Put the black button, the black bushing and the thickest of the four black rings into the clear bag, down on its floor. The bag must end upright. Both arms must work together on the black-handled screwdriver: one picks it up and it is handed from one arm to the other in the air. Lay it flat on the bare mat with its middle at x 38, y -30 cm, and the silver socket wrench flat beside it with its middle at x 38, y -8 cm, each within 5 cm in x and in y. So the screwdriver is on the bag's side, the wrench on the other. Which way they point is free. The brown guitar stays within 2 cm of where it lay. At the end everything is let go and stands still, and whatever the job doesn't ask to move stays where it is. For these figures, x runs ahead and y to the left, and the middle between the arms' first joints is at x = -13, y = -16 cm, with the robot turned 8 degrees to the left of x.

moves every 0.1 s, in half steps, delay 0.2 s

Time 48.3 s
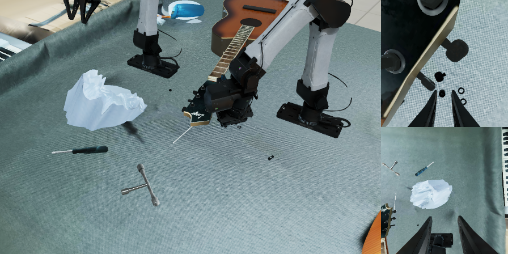C541 R421608487478589460415502553048 L531680455486591539595501532028

L497506495
L497504495
L497506495
L497504495
L498504496
L501504497
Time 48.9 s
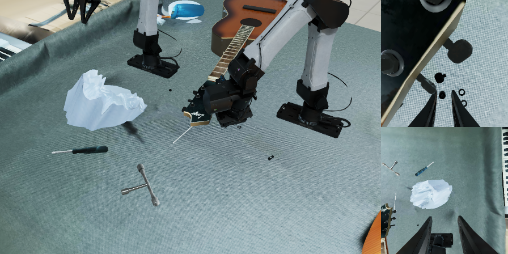C541 R421608487478589460415502553048 L531681455486591540594500533028

L503504496
L504504495
L504504495
L503504496
L503504496
L503504496499500498479
L503504496497500499479
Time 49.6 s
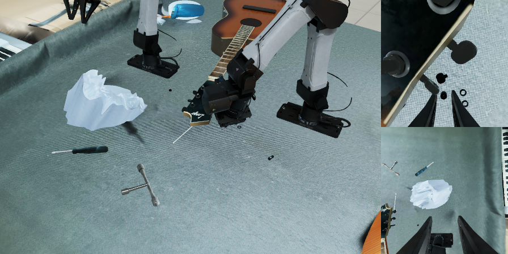C541 R420608487478589460415502553048 L531681455487591540594499533028

L509504500500500496490
L512504501
L513504502
L513504502
L512504501
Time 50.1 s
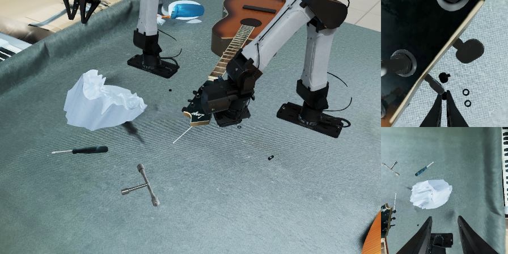C541 R420608487478589460415502553048 L529681454486591539594501533010

L512504501
L511504503
L511504503
L508486498498500505500
L505468493495500512500
L500438487491500525500
L490410481488500538500
L467366472486492546500
L459340470483484545500
L419346497485478540500
L384358520486472537500
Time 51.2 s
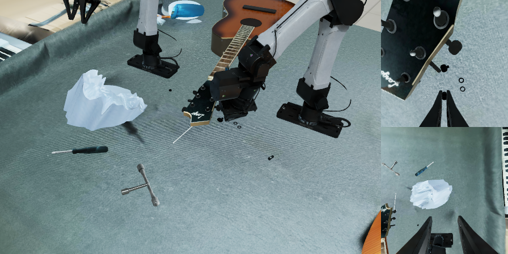C541 R420608487478589460415502553048 L531673451477592532593511534010

L357386550488472533500
L343406562491468530500
L332422559492464531500
L322426557490460537500
L318432558490458541500
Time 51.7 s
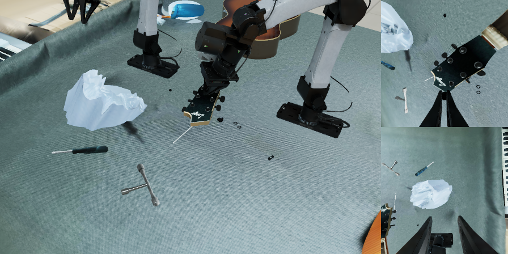C541 R420608487478589460415502553048 L511652458461591516586529541010

L314434559490460546500
L313446560492462545500
L313454560494464544500
L318460558496466543500
L329464554496468543500
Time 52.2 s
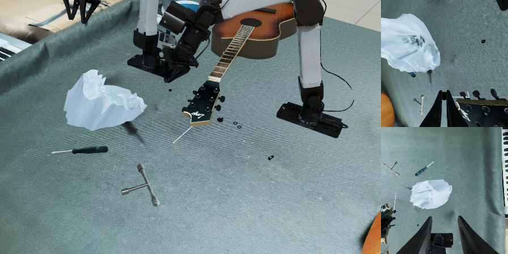C541 R420608487478589460415502553048 L481651471451587497574544551010

L358470539498472539500
L379474528500478538500
L414472513503484532500
L433466506506490529500
L448452509508496528500
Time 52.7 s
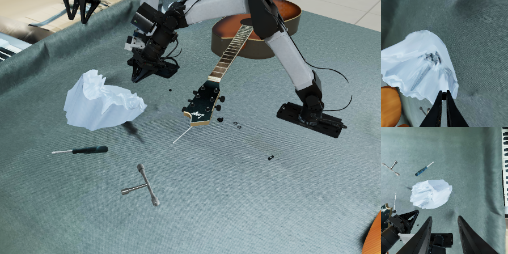C541 R420608487478589460415502553048 L457658479443581483561555557010

L454440511510498527500
L457438513510498527500
L459440512510500527500
L462444513510500524500
L462446513510500524500
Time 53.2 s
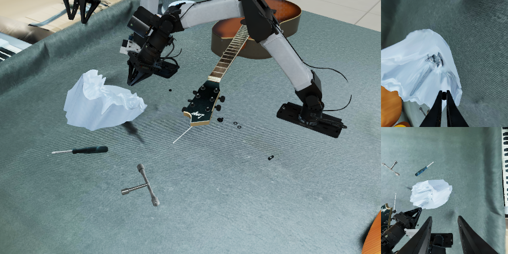C541 R420608487478589460415502553048 L454660479442579480558557558010

L466450513508500520500
L474460511507500517500
L486474507506502511500
L496488505503502505500
L501492502
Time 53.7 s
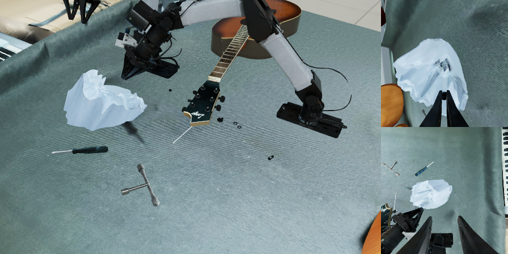C541 R420608487478589460415502553048 L449654480436574481552561560010

L504496503
L506498499
L506498499
L506498499
L504494500
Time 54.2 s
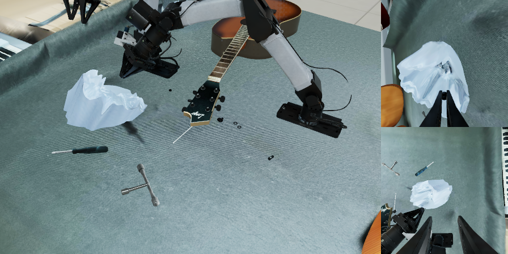C541 R420608487478589460415502553048 L448654480434573482551561560010

L504492498
L502490499
L502490499
L500492500
L500498500
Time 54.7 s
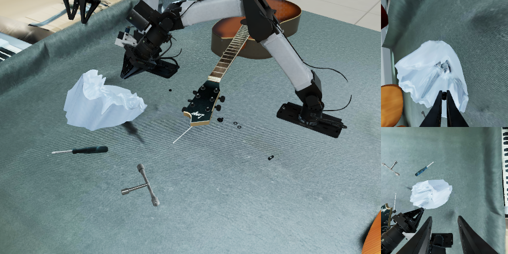C541 R420608487478589460415502553048 L449654480434573482552561560010

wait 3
L487522498
L474542493
L457568491
L440596493
L439612487
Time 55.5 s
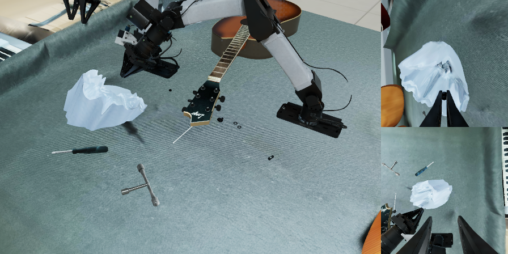C541 R420608487478589460415502553048 L449653480434573482552561560010

L446610483
L453588484
L455568488
L461554491
L469554492
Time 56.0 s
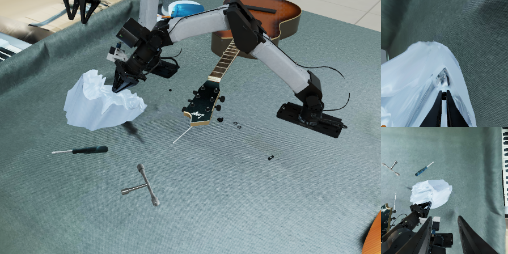C541 R420608487478589460415502553048 L440668479435574483553561559010

L478550493
L485546492
L490542494
L492540493
L492540493
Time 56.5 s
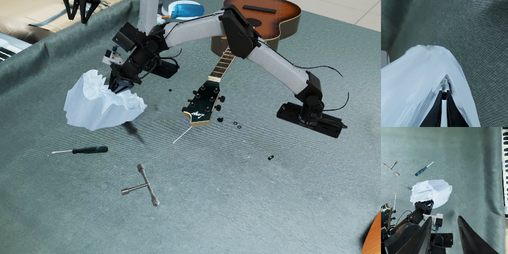C541 R420608487478589460415502553048 L436670479433572483552562559010

L492540493
L494536492
L497526495
L497508499
L496492502
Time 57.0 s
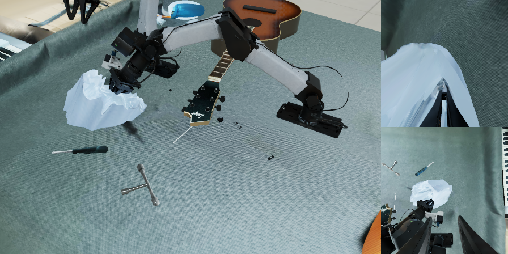C541 R420608487478589460415502553048 L435675478434573483553561559010

L496488502
L499494503
L501496502
hold
hold
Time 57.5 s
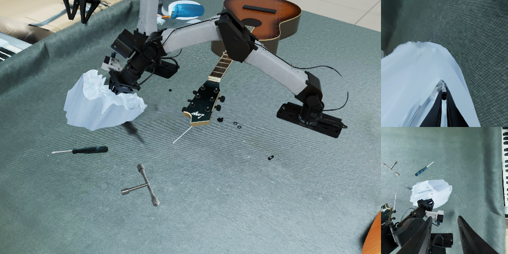C541 R420608487478589460415502553048 L435675478434573483552561560010

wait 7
L501498502500500500510
L501498502500500500510
L501498502500500500507
hold
hold
hold
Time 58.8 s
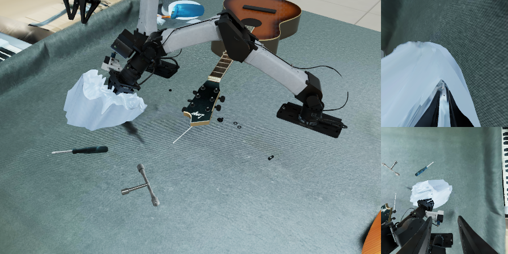C541 R420608487478589460415502553048 L435675478434573483552561560018

L504476500
L507456501502500504500
L533422507
L556388511501500502500
L583354515507502501500
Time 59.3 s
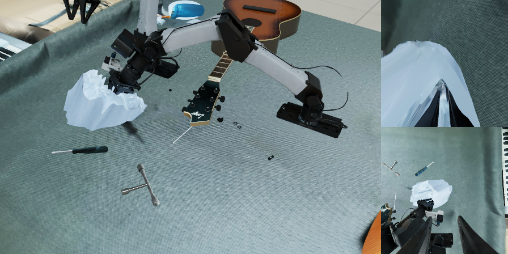C541 R420608487478589460415502553048 L436675478435574483553561560018

L594338523514504504500
L623376505521508500500
L642424486526512498500
L656468465527514495500
L650478455527514499500
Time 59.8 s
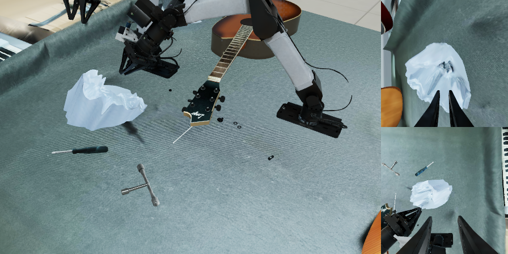C541 R420608487478589460415502553048 L453648479433573489554558561018

L646478446530514505500
L644474451530518509500
L646482459531520508500
L646494464531524508500
L649514465532526506500
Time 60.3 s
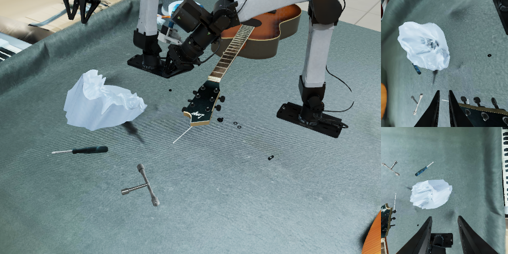C541 R420608487478589460415502553048 L487645467436576505559546567018

L652528467531528504500
L653542474532528501500
L657552481532530501500
L644576494536534499500
L629594509538538500500
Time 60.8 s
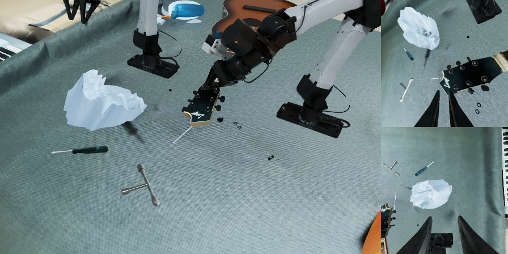C541 R420608487478589460415502553048 L517647454433571521561536571018

L579598538539540502500
L534590557536538504500
L506560558527530508500
L493534542517520511500
L492510527511512512500
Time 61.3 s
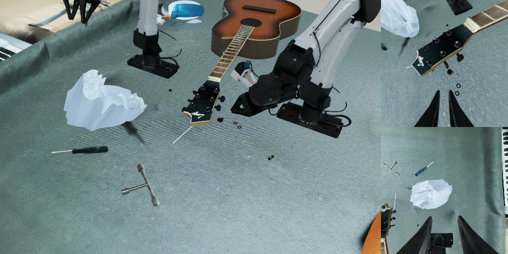C541 R420608487478589460415502553048 L535665452440567543571519568018

L496504522509508509500
L504506520509506504500
L509508522511506499500
L512508523511506499500
L512508523512506496500
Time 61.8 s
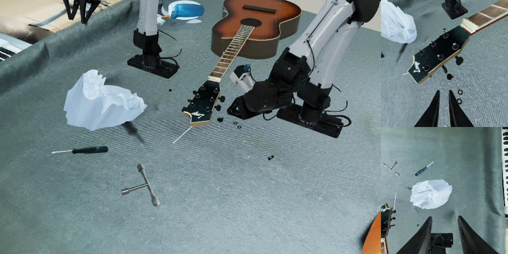C541 R420608487478589460415502553048 L532667454438563547572522565018

L513510520510504497500
L509506513507502496500
L506504508
hold
hold
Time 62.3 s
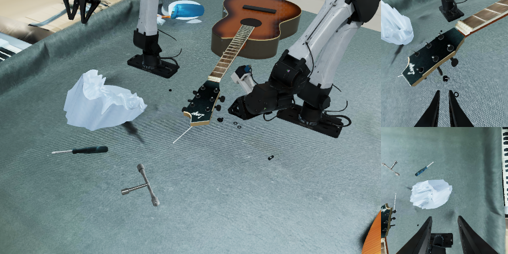C541 R420608487478589460415502553048 L533668456439561551574520565018

hold
L495512503503500494518
L489522508506500490518
L480536513508498485510
L472538510507496483500
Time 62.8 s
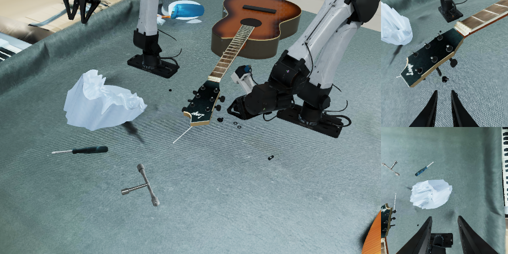C541 R420608487478589460415502553048 L533669458441562552575517564031

L469542505504494482500
L467544502503492480500
L466538495499490485500
L467530493496490488500
L468522487494490492500
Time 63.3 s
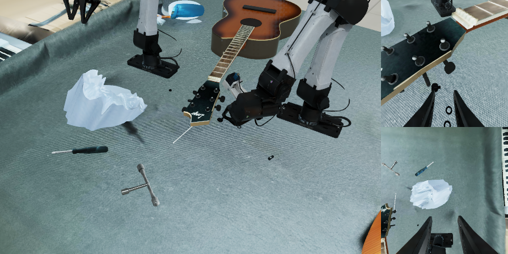C541 R420608487478589460415502553048 L532677464451564560578500563036

L470518486493490495500
L475518484491492496500
L479518482489494497500
L484518482487494498500
L485518481486494496500
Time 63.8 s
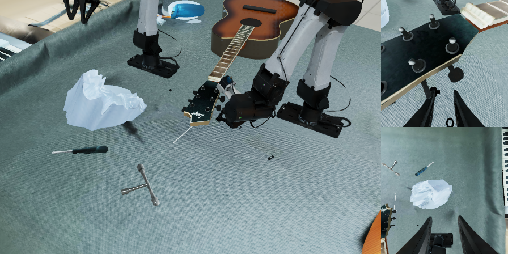C541 R420608487478589460415502553048 L530679466453563562577494564036

L485518481485494497500
L485518481486494499500
L487518480486496499500
L487518480486496499500
L487518480484496499500
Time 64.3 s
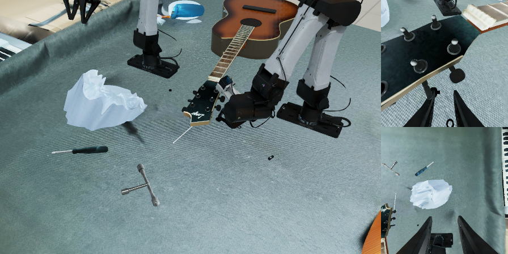C541 R420608487478589460415502553048 L529679466453563562576493565036

L487518480484496499500
L487518480484496499500
L487518480484496499500
L487518480484496499500
L495506487493498499500
L506494495500500500500
L509490491
L509488486
L504488482497498499500
L495488478492496502500
L484488474487494505500
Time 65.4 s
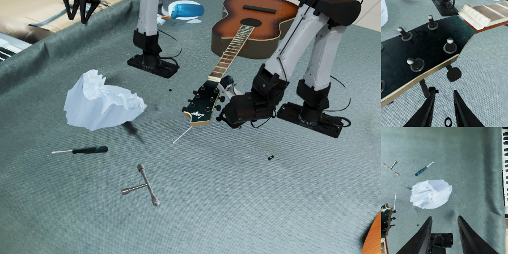C541 R420608487478589460415502553048 L531679466454563563577492564036

L479488468482492505500
L478490466482492505500
L478492466482492505500
L480494470484492504500
L482494474486492503500
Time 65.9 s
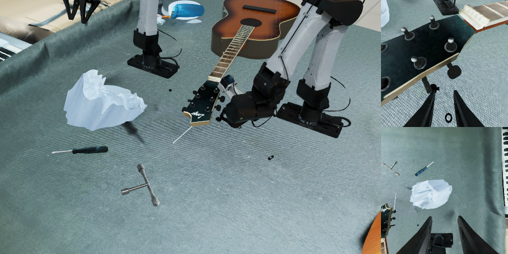C541 R420608487478589460415502553048 L531678465454564561576494564036

L482492475488492504500
L482492475488494504500
L483492477488494504500
L485492481490494503500
L491496487494496501500
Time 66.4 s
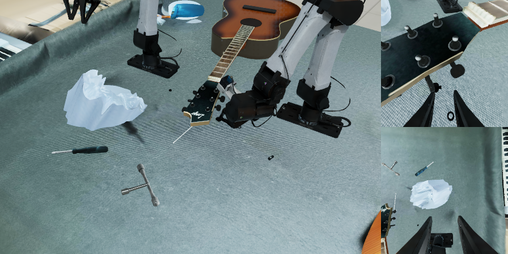C541 R420608487478589460415502553048 L530678464453566559575495565036

L495500491
L497502495
L501502497
hold
L504502503
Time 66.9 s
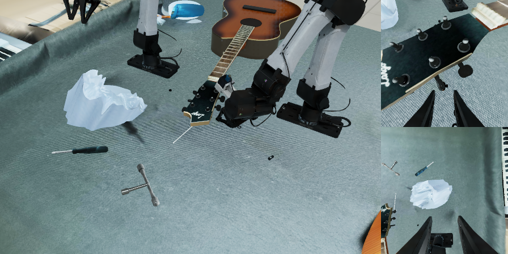C541 R420608487478589460415502553048 L528677461451567555574499567036

L504502503
L504502503
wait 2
L496504502501500502507
L495506503499502503507
L491508505
L491510505
L489510506500502504500
L489510506
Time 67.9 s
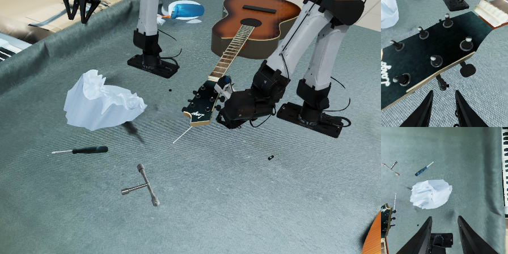C541 R420608487478589460415502553048 L528678461451567555574499567042

L489508508500504504500
L490510512
L495510516
L497510515504504498500
L501508515
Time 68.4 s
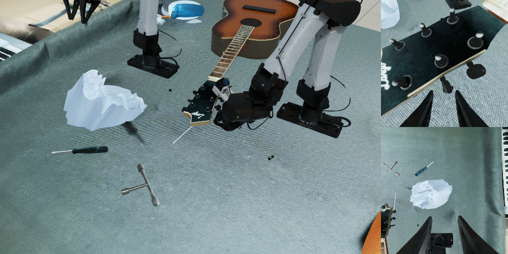C541 R420608487478589460415502553048 L526680460450567555574501567042

L504512516504502495500
L503506514
L502506512
L504504512
L504504512
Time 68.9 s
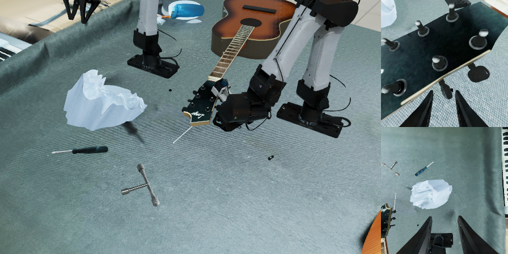C541 R420608487478589460415502553048 L525681461451567556575500566042

L504504512
L504504512
L505504509
L505504506
L505504506
L505504506
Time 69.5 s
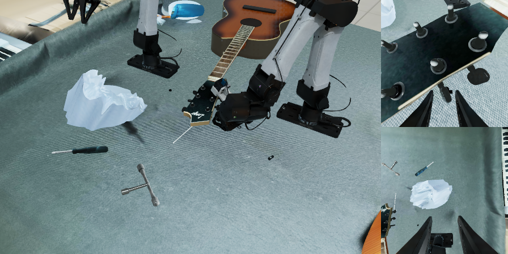C541 R420608487478589460415502553048 L525681462451567556575500566042

L505504504
L506504503
L505502502
L505502502
L505502502
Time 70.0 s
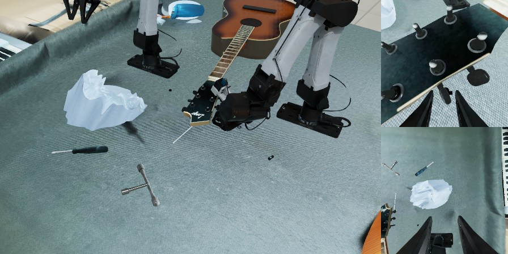C541 R420608487478589460415502553048 L525681462450566556575500566042

L504502500
L504502500
L505502502
L503502501
L503502501
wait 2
L502502499501500497470
L502502499499500498470
L501502497499500498484
L500502496497500499494
L500502496497500499494
L500502496497500499494
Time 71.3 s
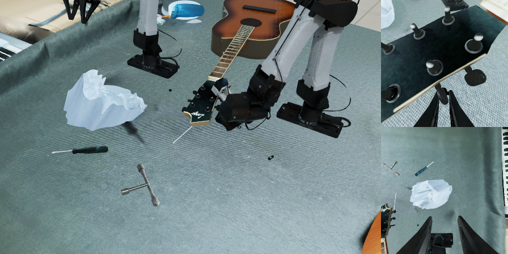C541 R420608487478589460415502553048 L525681463451566557575499566019

L501502497497500499504
hold
L498502496
L498502496
L504496491
L509488484
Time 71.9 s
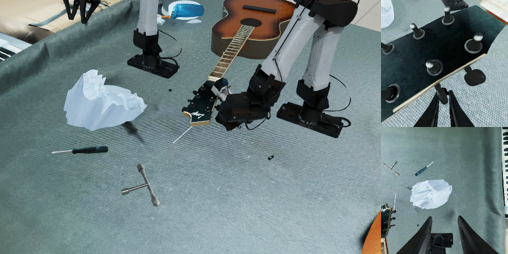C541 R420608487478589460415502553048 L526681463451566558576498566019

L515482481
L516476478
L516466474
L514456470497502508500
L518428457495502512500
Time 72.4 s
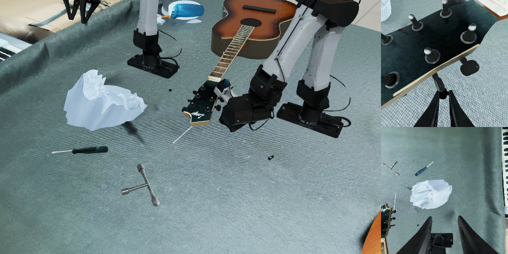C541 R420608487478589460415502553048 L529681461455568558575495566019

L521402446493502517500
L501370454476496519500
L485352472461492521500
L432362509457492518500
L389382529462486513500
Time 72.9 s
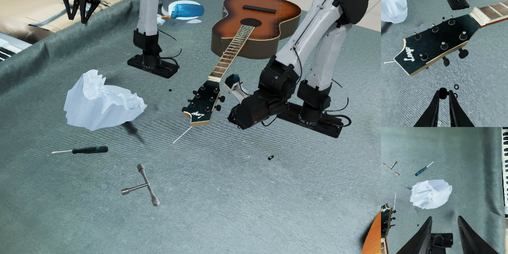C541 R420608487478589460415502553048 L533668451452571551573500569019

L353416539468480508500
L335432535469472510500
L318434528466466518500
L309432528463466524500
L306436530461466529500
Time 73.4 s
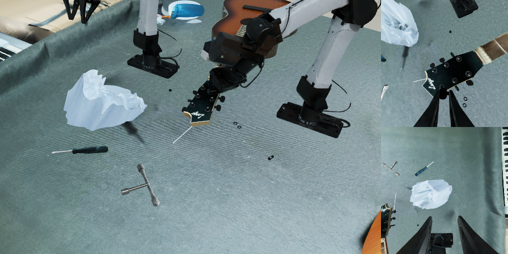C541 R420608487478589460415502553048 L515653461453582532574518565019

L305440533462468531500
L305450537465470532500
L307456541468472530500
L317466540470474529500
L332474537474476527500
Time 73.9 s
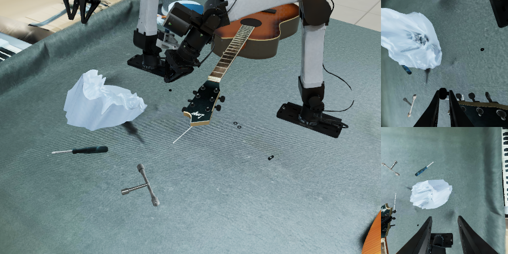C541 R420608487478589460415502553048 L485650469448585506567536564019

L365484523476480524500
L389490513480482522500
L427490502490486519500
L445486499497490520500
L464476501503494519500
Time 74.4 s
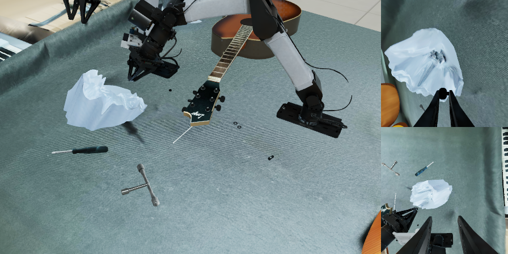C541 R420608487478589460415502553048 L456654477443581484559553561019

L464464505506496520500
L464460510507498521500
L464460510508498520500
L467464511508498520500
L467464511508498520500
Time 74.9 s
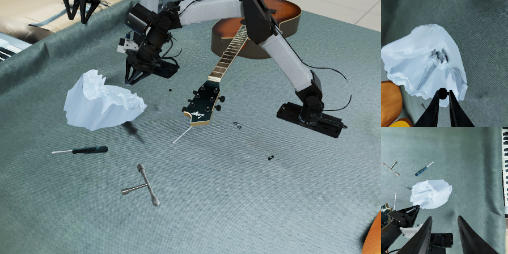C541 R420608487478589460415502553048 L454657475445580478558556560019

L470466511508498519500
L473470510507498517500
L480478506505500513500
L489488506504500507500
L497496504
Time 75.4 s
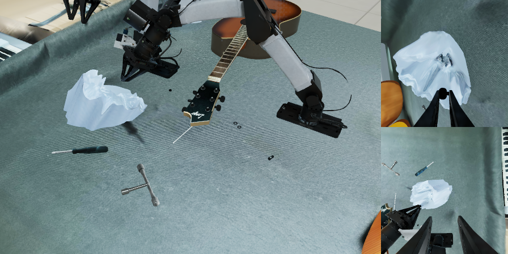C541 R420608487478589460415502553048 L450653476439577479553558562019

hold
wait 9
L491520496
L477540492
L461568487
L445596486
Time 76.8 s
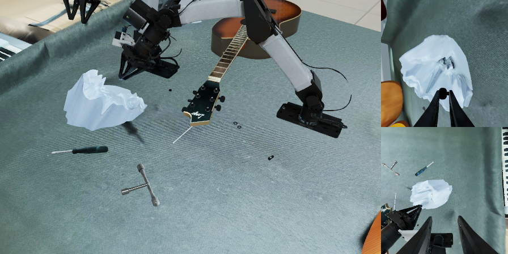C541 R420608487478589460415502553048 L449652476437575480551559562019

L443598482
L446580479
L451554480
L450534486499502507500
L458528488499502507500
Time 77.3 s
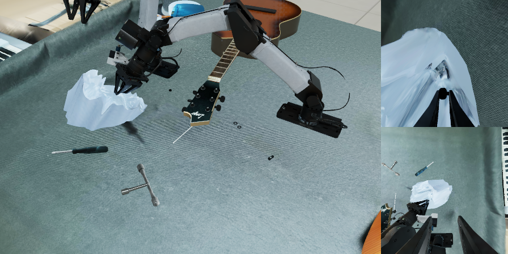C541 R420608487478589460415502553048 L443669475440578480553557563019

L467530488
L480526488
L485520488
L485512490
L486510491
